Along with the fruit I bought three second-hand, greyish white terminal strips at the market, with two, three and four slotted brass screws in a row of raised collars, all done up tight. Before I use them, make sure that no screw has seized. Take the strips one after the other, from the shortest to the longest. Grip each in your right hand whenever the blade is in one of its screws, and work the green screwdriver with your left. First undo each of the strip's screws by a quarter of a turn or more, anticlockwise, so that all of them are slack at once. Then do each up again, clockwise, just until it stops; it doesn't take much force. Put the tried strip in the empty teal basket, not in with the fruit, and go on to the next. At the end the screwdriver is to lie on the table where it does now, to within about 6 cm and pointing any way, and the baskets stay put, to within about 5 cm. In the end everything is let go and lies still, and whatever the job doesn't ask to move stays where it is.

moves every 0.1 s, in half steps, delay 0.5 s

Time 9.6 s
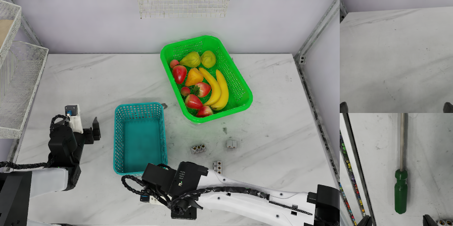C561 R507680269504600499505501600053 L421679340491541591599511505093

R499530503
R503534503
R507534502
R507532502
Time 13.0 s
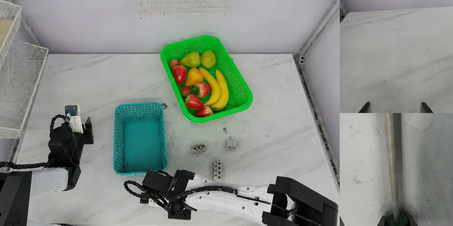C561 R506696270503600499507500600020 L421679340491541591599511505046

R514440510513554517490
R515446511515556516490
R516448513515558516490
R515450516515558518490
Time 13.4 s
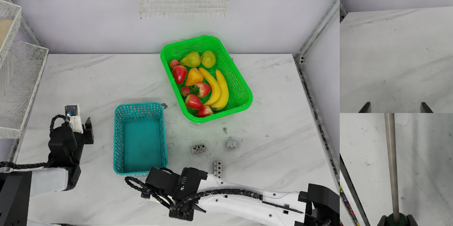C561 R506683270496600503523498597020 L421679340491541591599511505046

R513450518514556520490 L521482492503514507500
R514452520514556520490 L541466484508526514500
R511450524513556523490 L558448478510538522500
R509452524513556523490 L571434478515546524500
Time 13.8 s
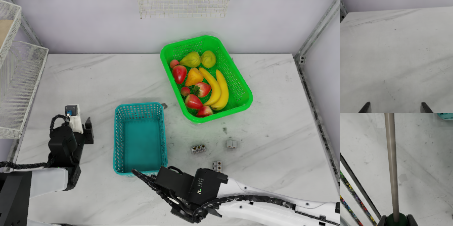C561 R507676271490599508544497590020 L421679340491541591599511505046

R510452526514556525490 L575434478514550527500
R509454529514556525490 L576446474512550527500
R508454531514556527490 L577454471511550528500
R505454537515556529490 L576458469511550530500
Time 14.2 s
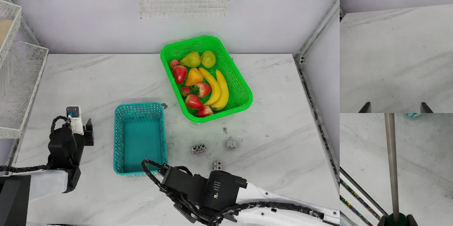C561 R509670273485598515567498575020 L423678339494541591599514501046

R505452541514556531490 L576460469513550529500
R502452544515556533490 L578462469516550530500
R499450549515556535490 L578462469518550530500
R496452551516554537490 L577462467519548529500
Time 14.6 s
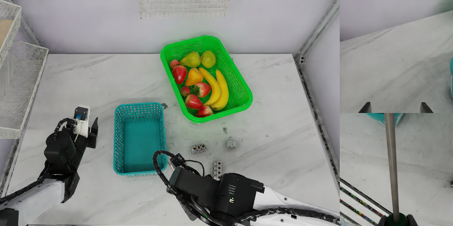C561 R511665275481595523583504555020 L433667336510532594595525481046

R495452555516554537490 L575460467523548528500
R494452558517554539490 L573458468525548527500
R491452561517554540490 L573460468527546526500
R492452563516554543490 L575458467529546525500
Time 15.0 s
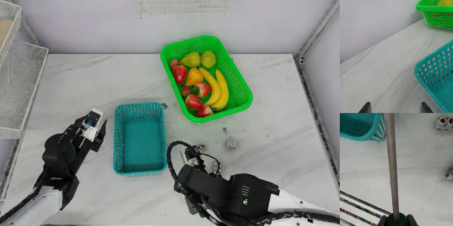C561 R513661278478593530594512533020 L443661332527528592585539463046

R490450564516554543490 L576456469533546524500
R491448566517552545490 L574454470536546523500
R489446566519552544490 L572450471540544521500
R489448568519552544490 L575446472544544520500
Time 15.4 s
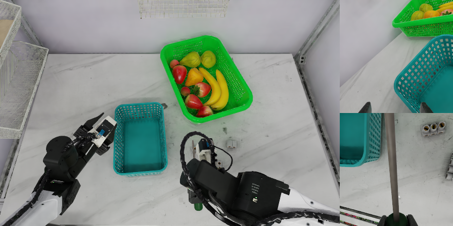C561 R515658283475590537597523509020 L453657328543524587569553451046

R488446571520552546490 L575448472545544517500
R490446574518550549490 L574450474545544517500
R490448576518550549490 L572448475548544514500
R488446577519548551490 L574444474550542513500
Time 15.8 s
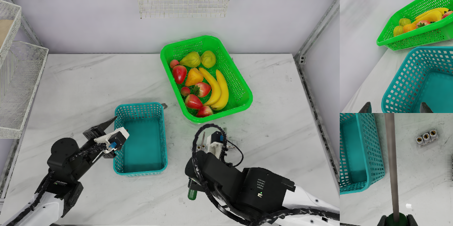C561 R516656291473585545591538483020 L464654322560521577549567444046

R487446578519548551490 L573444472554542512500
R487448580519548551490 L573442472555542509500
R488452564519536540490 L551448481544530505500
R488454560518534536490 L547450482542528503500
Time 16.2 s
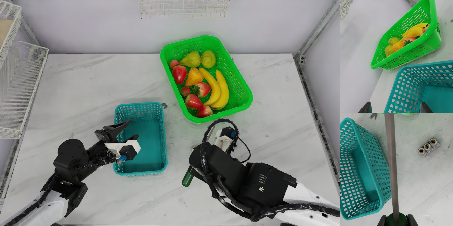C561 R516654297472581552579550466020 L472654319571518568533577445046

R490454557520532535490 L545452483541526502500
R490454559519532533490 L549456482539528502500
R491456550519526527490 L536460487530522501500
R492456546518522525490 L532458488530518499500
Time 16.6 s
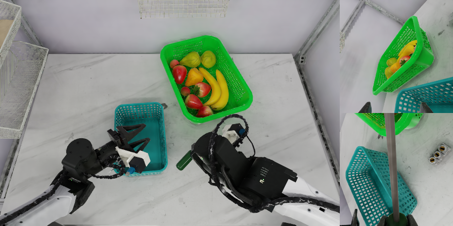C561 R516652306470574560558564450020 L483652315583513555515588456046

R493454543519520523490 L528460489527516498500
R493454543519520523490 L530466489525516499500
R495456543519520523490 L528470489523516500500
R495456543519520523490 L528468489523516500500
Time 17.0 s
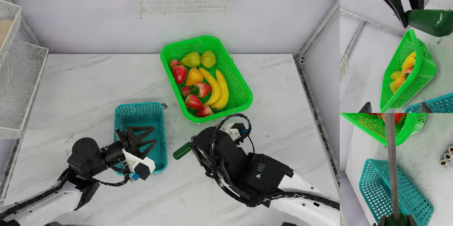C561 R516651311470570564544570444020 L488651312588509547508594466046

R497456542519520521490 L528468489521516499500
R495458538518518519490 L524470491519514499500
R495458532516514515490 L519472495516512498500
R496456529518512514490 L514472497514508497500
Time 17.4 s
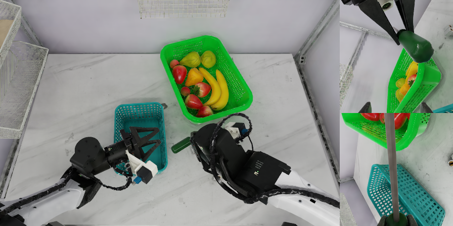C561 R516651313470568566537573442020 L490650311590507543506596472046

R495456527518510513490 L512474498509508496500
R495456527519510510490 L510474498509506496500
R497458525519508510490 L510474498509506496500
R496460523516506509490 L508480499507504497500
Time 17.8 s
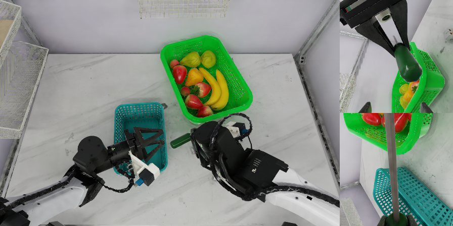C561 R516651315470567568530574440020 L493649310592506539503597478046

R494466517514504508490 L506488498
R495474510508502505490 L503496497
R496480506506500504490
R496486501
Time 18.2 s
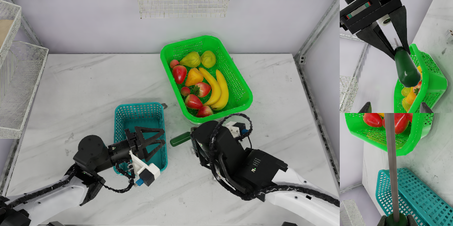C561 R516649317471565570527576441020 L494647310593504537503598480046

R498488501
R497490499
R497492499
R499492498
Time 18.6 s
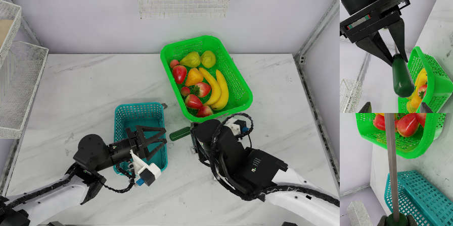C561 R516647319471561574524579444020 L495646310593503536504598482046

R499496498
hold
hold
hold
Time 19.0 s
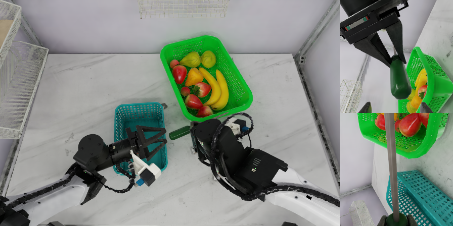C561 R515646319471560574523580445020 L495646310593503536504598482046

hold
L499500503458500484500
L499500503417500467500
L499500503380500453500
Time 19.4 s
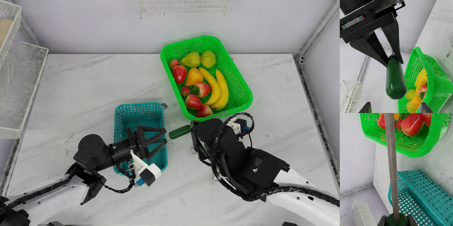C561 R515645319470559575523581445020 L495646310593503536504598482046

L498500501362500445500
L498500501352500442500
L499500503350500441500
L499502503347500440500
L498500501345500441500
L526500507389500450500
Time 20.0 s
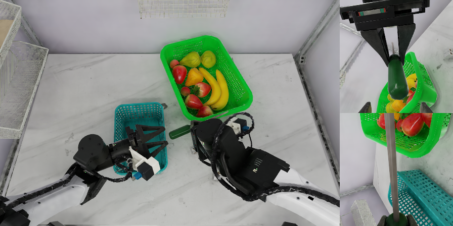C561 R515645319470559575523581445020 L495645310594502535520580443046

L547500512433500459500
L555498516470498471500
L543488524488494479500
L531470527502492482500
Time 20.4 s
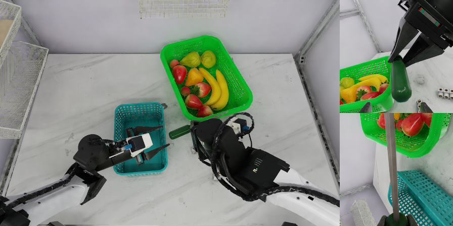C561 R515645319470559575523581445020 L495645310594501535534515407046

L527468526505492485500
L520482520503492490500
L515492518500494496500
L513494517501494497500
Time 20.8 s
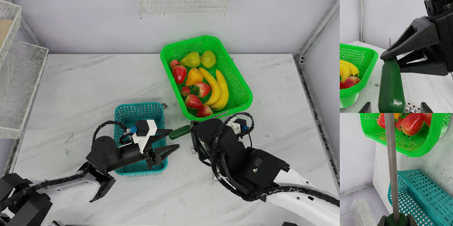C561 R515645319470559575523581445020 L502649309595499532532483407046

L515496518
L516500515
L516504515
L515504516
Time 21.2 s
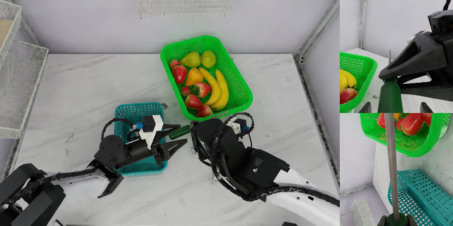C561 R515645319470559575523581445020 L507645311594493534532482407046

L509504514
L506504511
R497500497 L504504509
R495500498 L505504507
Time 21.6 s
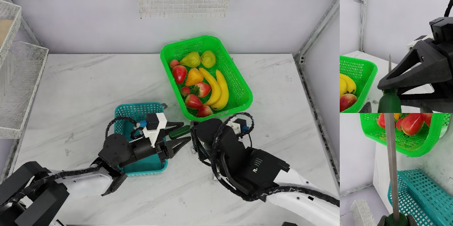C561 R515645319470559575523580445020 L510644313594492534533483407046

R497500497 L505504507
R497500497 L505504507
R495500498 L505504507
R495500498 L502504506
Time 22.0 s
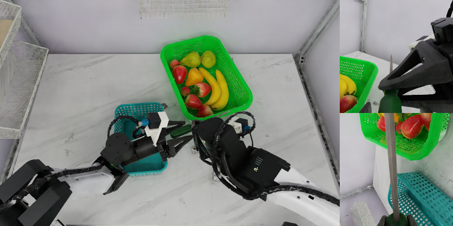C561 R516645320471560575523580445020 L511644314593492535533483407046

R493500498 L501504504
R492500497
R493498498
R493498498
R493498498
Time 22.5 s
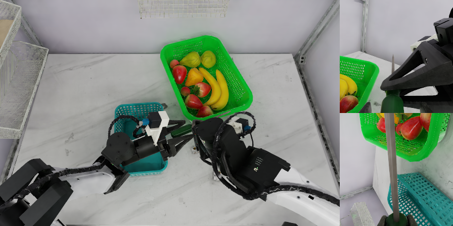C561 R517645320472560575523580445020 L511644314593492536534483408046

R495498498 L502502499500500500460
R495498498 L502502499500500500460
L499502498500500500474
R501498504 L499502498500500500478
R501496504 L499502498500500500478
R501498504 L499502498500500500478
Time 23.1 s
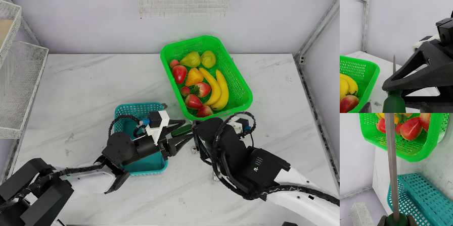C561 R516646319471560574523580445020 L511644315593492536535483408025

hold
hold
hold
hold
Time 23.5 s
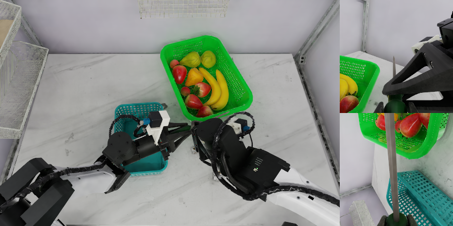C561 R516646319471560574524580445020 L511644315593492536535483408022

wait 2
R501498502501502502527
R499498503501502502528
R501498502500502500523
R510506498499504496500 L494496502
R511508500498504494500 L494496502
R510508498498504494500 L494496502
R524500478498502490500 L470496516498494501490
R538492460500500483500 L443498530497486503490
R549486447503498480500 L428496540497482503490
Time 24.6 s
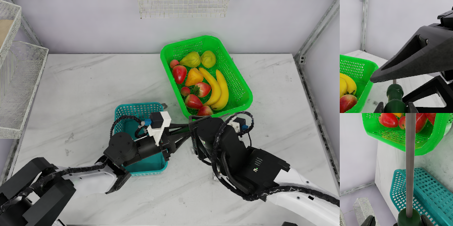C561 R514644319468558575522581446046 L512645314593493536534482408022

R555504460504496471500 L422488542498480501490
R559538476504494460500 L424486537498484501490
R557566487501494452500 L429490533497486503490
R557578491502490448510 L427492534494486502490
R554568495504490449510 L427492534494486502490
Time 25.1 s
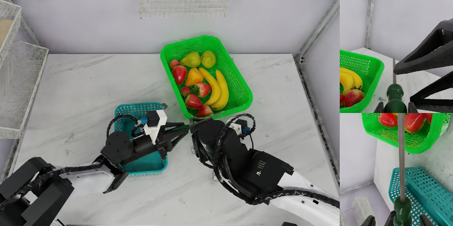C561 R515642316468558575523581447046 L507647317591495541539481410022

R553556499506490453505 L430496531494486502490
R553552504508490454500 L430498531493486503490
R553550506508488454500 L428496531494486502490
R549548505507488457500 L430496531494488502490
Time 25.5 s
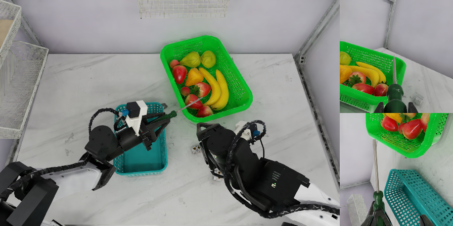C561 R521644312472559575536579451051 L493646327584497553552480417022

R553550506508486452500 L455492517496494501490
R556556507508484448500 L484490502
R562564505509482443500 L502482493
R564564506508482441500 L503480492504506499490
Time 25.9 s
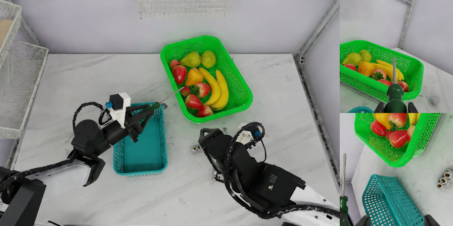C561 R526652311479563575554572456056 L481646334578500563561478424022

R562562506508480441500 L504478494504504499490
R562558506506480442500 L504478494504504499490
R560560507503480441500 L502480495504504499490
R560560505503478441500 L502486499
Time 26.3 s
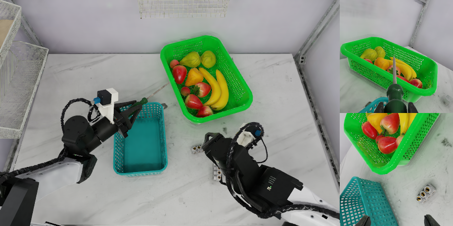C561 R531658312484564575568562461056 L474648337574503567565476428022

R546546504502484454500 L503492501
R546546502501486457500 L501496504
R542542503500488460500 L501494504
R546548502498488460500 L499496503
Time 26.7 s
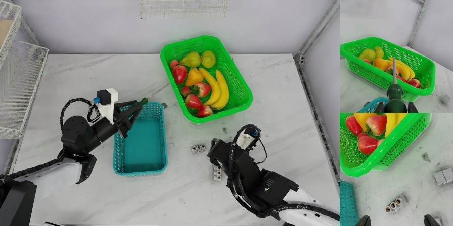C561 R538667312493565575585543470056 L475647336575502566564477427022

R540540498497492469500
R535532497498492473500
R532530499499494475500
R533532496496496474500
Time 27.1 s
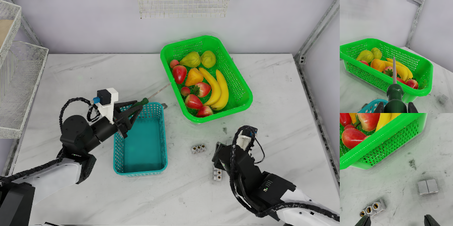C561 R544673313499565576595525480056 L475646335576501565563477426022

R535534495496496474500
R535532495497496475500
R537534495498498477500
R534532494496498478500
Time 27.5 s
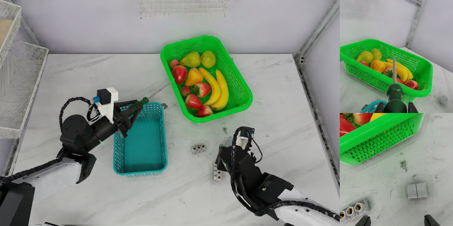C561 R546677313502565576598515485056 L475645336576501565563477426022

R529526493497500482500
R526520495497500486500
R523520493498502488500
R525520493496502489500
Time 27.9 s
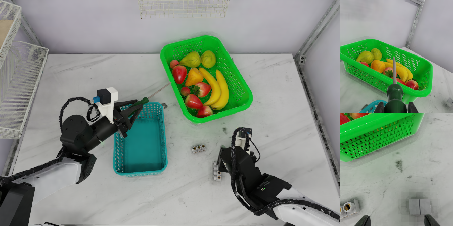C561 R548679314504565576599507488056 L475645336576501565563477426022

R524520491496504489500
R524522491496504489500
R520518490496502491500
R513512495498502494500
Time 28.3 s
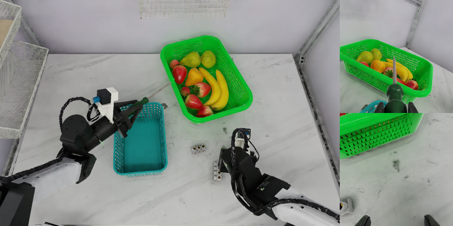C561 R549680314505565576599503490056 L475645336576501565563477426022

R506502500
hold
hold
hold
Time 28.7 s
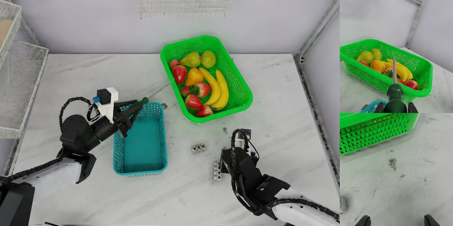C561 R551682313508565575599500490056 L475645336576501565563477426022

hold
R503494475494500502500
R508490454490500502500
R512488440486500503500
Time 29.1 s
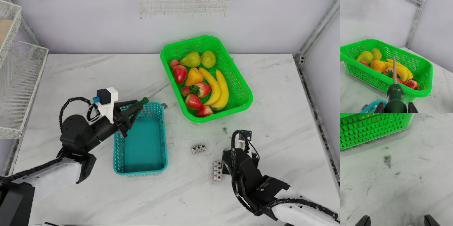C561 R552683313510565575599498489056 L475645336576501565563477426022

R511498449485500501500
R513510450482502498500
R511514451482502496500
R508508454485500499500
R507500461487502500500
R506500466487502500500
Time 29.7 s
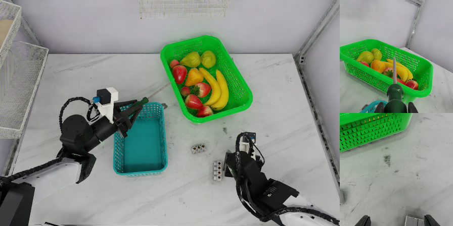C561 R553679309508566575599500489056 L475645336576501565563477426022

R505500468487502500500
R504496471490502502500
R501490474493502503500
R499490479494500502500
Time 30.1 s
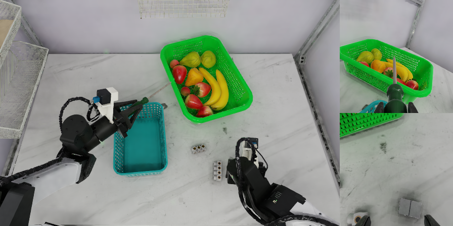C561 R555680303509570571599499489056 L475645336576501565563477426022

R497490486
R496490491
R495490493
R494490496
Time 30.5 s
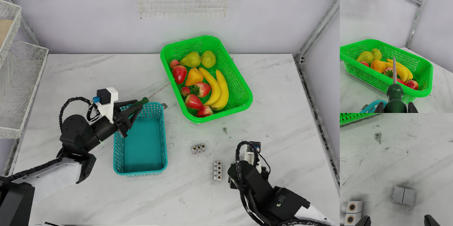C561 R556681300510573568599497489056 L475645336576501565563477426022

R495488498
R495490498
R499494496
hold
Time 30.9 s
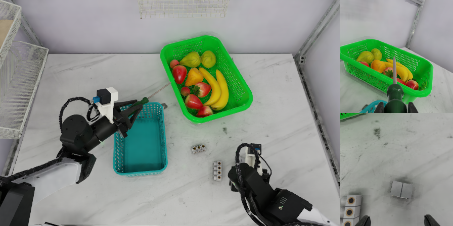C561 R556681298510574567599496489056 L475645336576501565563477426022

hold
hold
hold
hold
